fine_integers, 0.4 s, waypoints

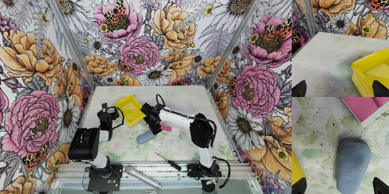R 261 21 77, 6 13 -99, -84 -53 -12, 93. L 391 338 122, 95 18 -25, 19 -98 2, 93. Camera -138 61 902, 64 0 -77, -1 -100 0
26148,2067,7750,-26327,14424,141,9320,39112,33765,12189,-23915,-2552,-18583,9320

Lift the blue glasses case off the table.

23785,2449,7327,-26394,15918,1680,9320,39113,33764,12195,-23913,-2552,-18586,9320
